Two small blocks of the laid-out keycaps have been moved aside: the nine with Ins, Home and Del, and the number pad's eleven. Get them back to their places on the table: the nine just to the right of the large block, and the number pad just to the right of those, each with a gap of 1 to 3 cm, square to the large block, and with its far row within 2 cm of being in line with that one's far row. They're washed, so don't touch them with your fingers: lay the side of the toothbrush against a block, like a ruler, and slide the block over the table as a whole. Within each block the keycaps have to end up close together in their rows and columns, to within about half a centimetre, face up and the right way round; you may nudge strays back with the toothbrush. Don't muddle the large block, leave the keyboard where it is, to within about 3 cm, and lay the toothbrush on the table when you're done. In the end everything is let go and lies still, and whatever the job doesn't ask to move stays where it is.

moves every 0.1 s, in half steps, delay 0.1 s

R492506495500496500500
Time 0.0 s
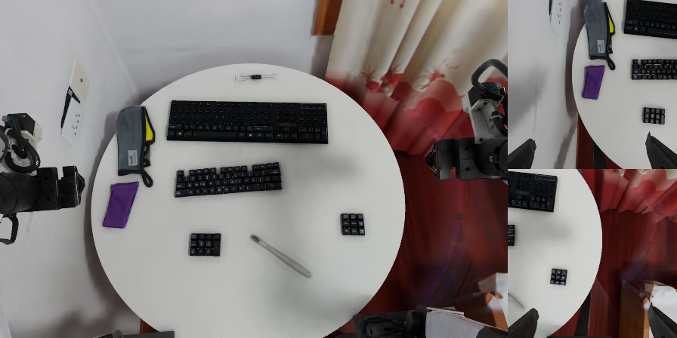C564 R588651329496588547600501507092 L412650319498588548600498506092

R485514492498494500500
R464530480496486500500
R447536471498478498500
R454524473502482498500
R454526473502482498500
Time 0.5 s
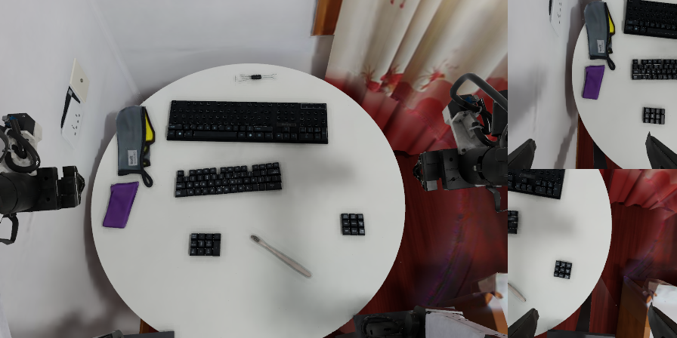C564 R581658325492590542599501516092 L412650319498588548600498506092

R448534473500478498500
R439546466496476498500
R458528476500484500500
R458526476500486500500
R452532473500484500500
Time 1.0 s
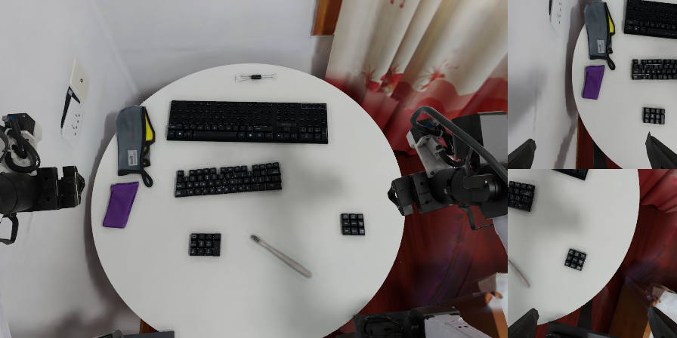C564 R571666320487592538595501530092 L412650319498588548600498506092

R441544466498478498500
R460528476500486500500
R460528478500488500500
R454534475500484498500
R443546466496480498500
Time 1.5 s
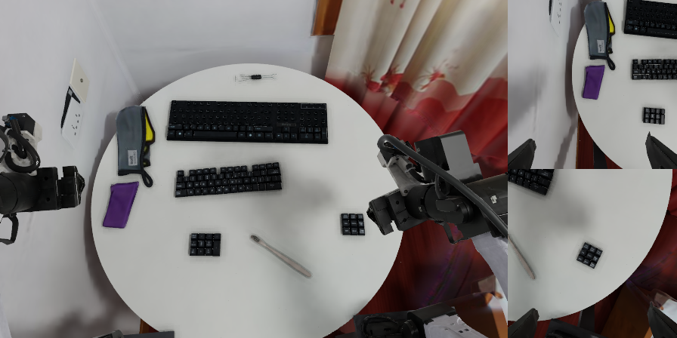C564 R561675314483593533590501544092 L412650319498588548600498506092

R462530476498488498500
R462530478500488500484
R454534475500486500484
R443546466496480498492
R462530476498488498500
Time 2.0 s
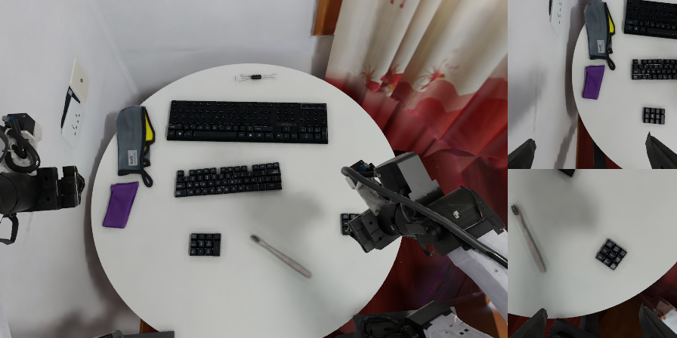C564 R550683308480594527582501557077 L412650319498588548600498506092

R462532478498488498484
R454540477498486498484
R443552468494480495492
R464538476496488496500
R462536476496488496485
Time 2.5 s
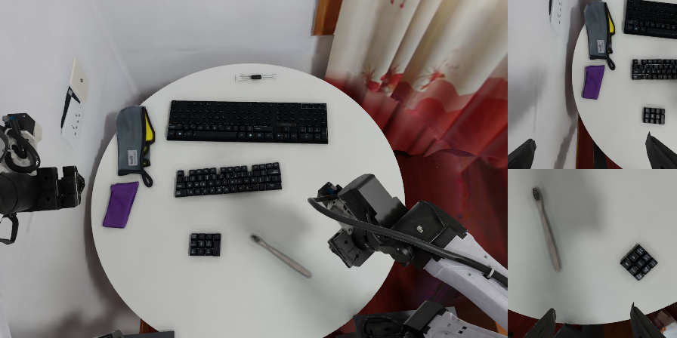C564 R541692303479595522574500568061 L412650319498588548600498506092

R454540475498486498485
R447548471496482496493
R464540476496488496500
R470532481498490496485
R471526483498492498485
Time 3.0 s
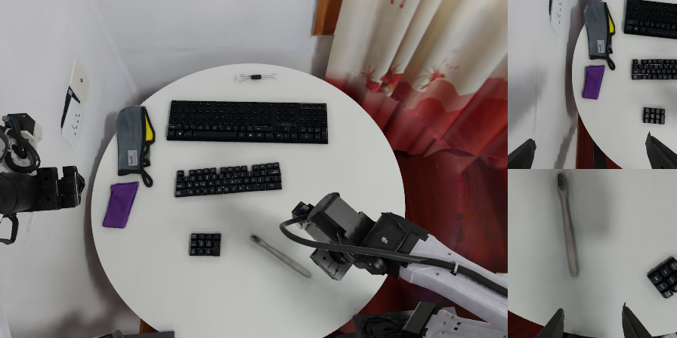C564 R532699298479596518566500575040 L412650319498588548600498506092

R473526483498490498492
R477524484498492498500
R481520486498494498500
R483518488498494498500
R489512493
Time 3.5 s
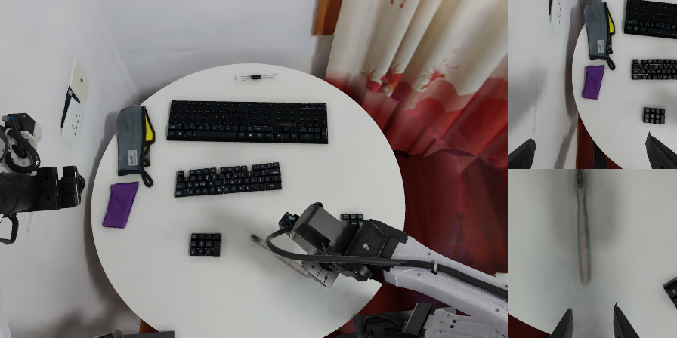C564 R528703296479597516561500579032 L412650319498588548600498506092

R489512493
R487512493500496500500
R487514491
R489514491500496498500
R493510493
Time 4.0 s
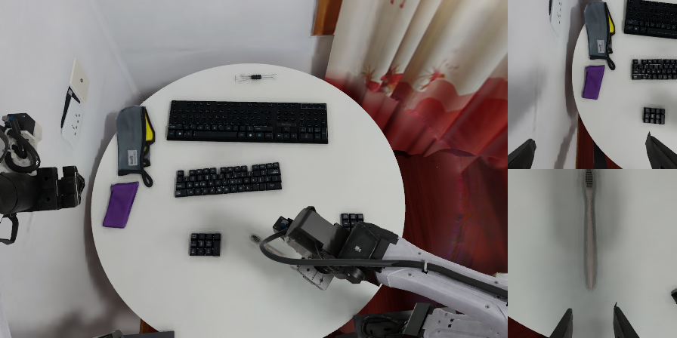C564 R526705294479597515559500581032 L412650319498588548600498506092

R494506495
R496504498
R496504498
R496504498
R496504498
R498504498
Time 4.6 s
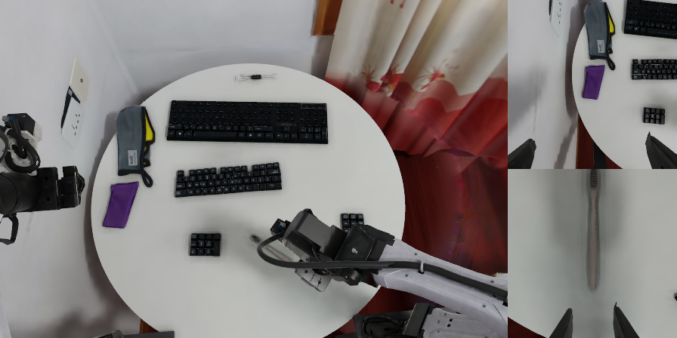C564 R525705294479597515558500581032 L412650319498588548600498506092

hold
hold
hold
hold
R498506500
R498514502
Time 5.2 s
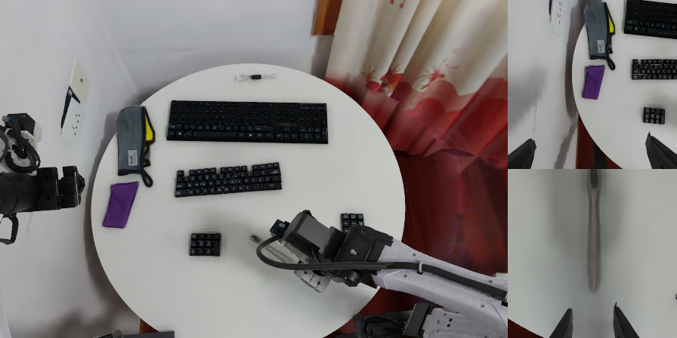C564 R525706294479597515558500581032 L412650319498588548600498506092

R500532500
R502546500
R504554498
R504552496
R504540498
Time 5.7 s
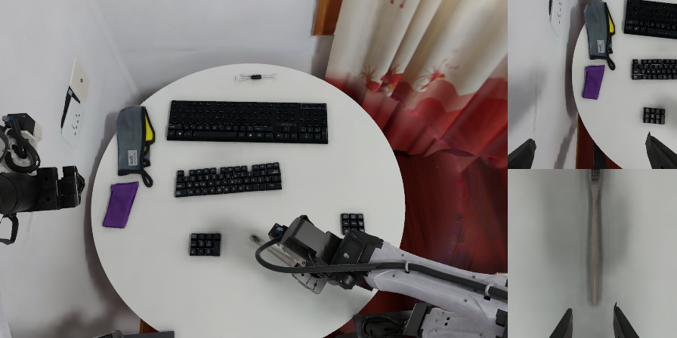C564 R524715294479596515558500581032 L412650319498588548600498506092

R504532498
R502526498
R502524498
R502520498
R502518500
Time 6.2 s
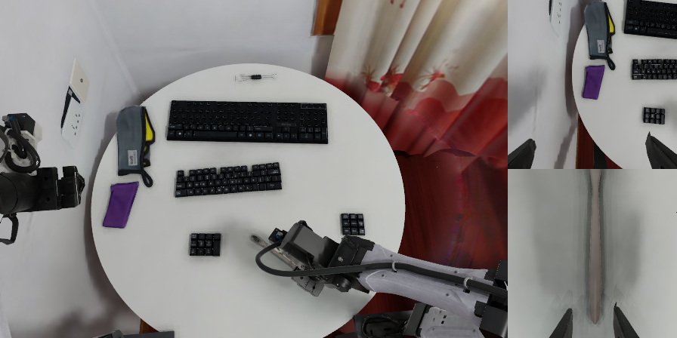C564 R524721294479597515558500581032 L412650319498588548600498506092

R502512500
R502512500
R500514500
R502512500
R502508498
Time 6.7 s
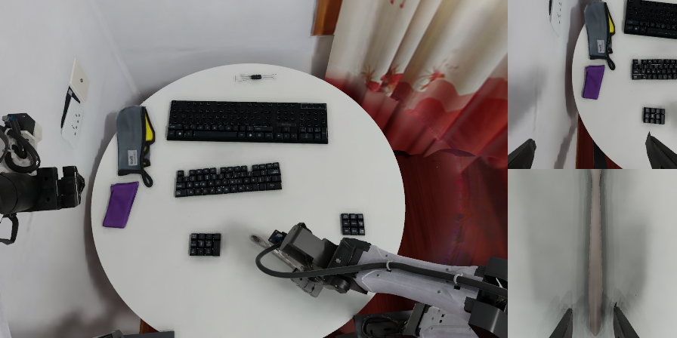C564 R525724294479597515558500581032 L412650319498588548600498506092

hold
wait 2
R500502500
R500506500
R500506500
R502506500
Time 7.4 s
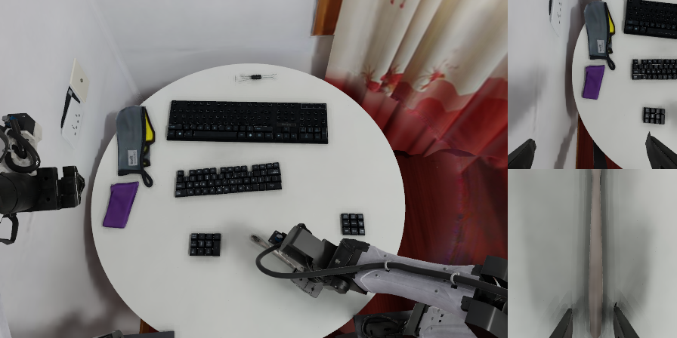C564 R524724294479596516558500581032 L412650319498588548600498506092

R504506498
R504506498
R504506498
R504506498
R504506498
R504506498
R504506498498500498468
R504506498498500498468
R508506499498500496490
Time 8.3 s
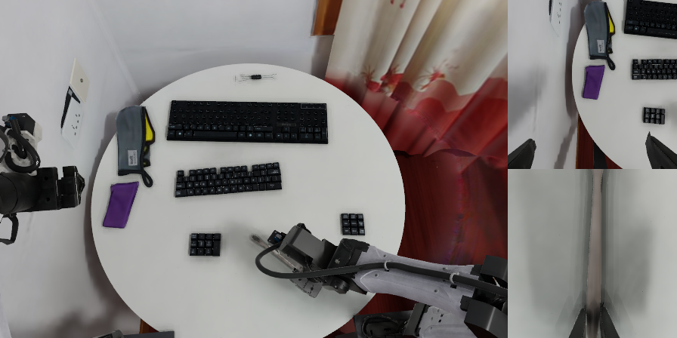C564 R524724294478596515558500581011 L412650319498588548600498506092

R508506499498500496490
R508506499498500496490
R508506499
R508506499
R498494504502500500490
R489482509504500504490
R476450518507500511490
R461420526512500517490
R463398527512500517490
R468386523510500517490
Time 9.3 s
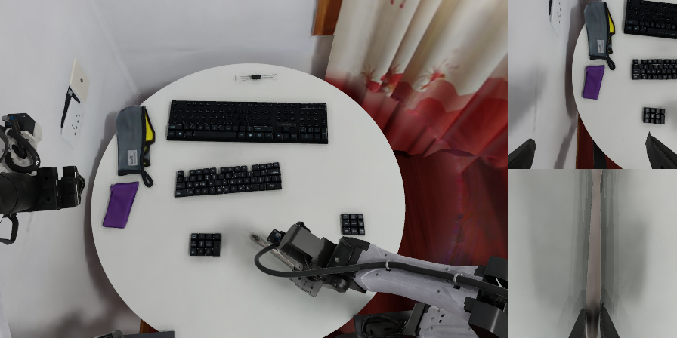C564 R522719295477596516558500581011 L412650319498588548600498506092

R497410508503498506490
R518434500498496498490
R540456506500488500490
R550462521503480506490
R562466528505472509490
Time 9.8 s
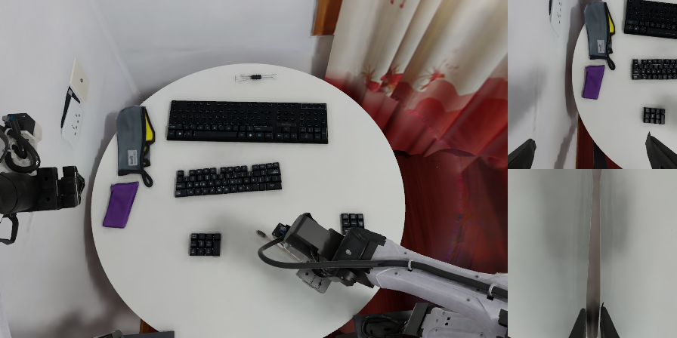C564 R529710296481597515557498582011 L412650319498588548600498506092

R575480517500464504490
R575486515500460504490
R571486513499456506490
R569486513501452508490
R567486513501450508490
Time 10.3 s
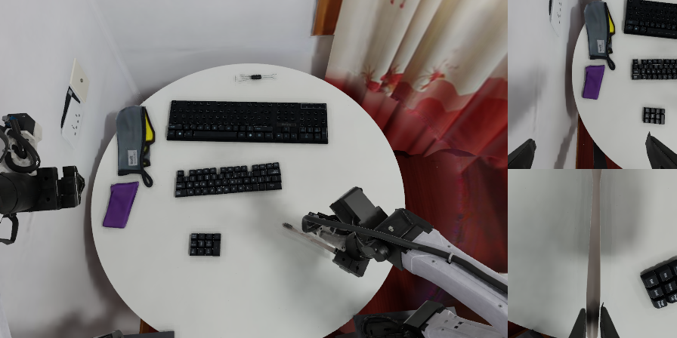C564 R548710301482598510546500589011 L412650319498588548600498506092

R567486513503450508490
R567484516505450511490
R565484518505450511490
R564482524507448511490
R563480530509448511490
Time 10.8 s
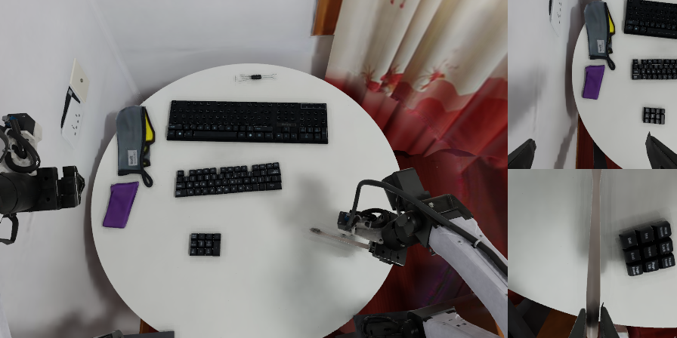C564 R566711303480598501528505596011 L412650319498588548600498506092

R551474535513454511490
R539480532513458509490
R531486529511464509490
R518502524511474509490
R504514518511482509490
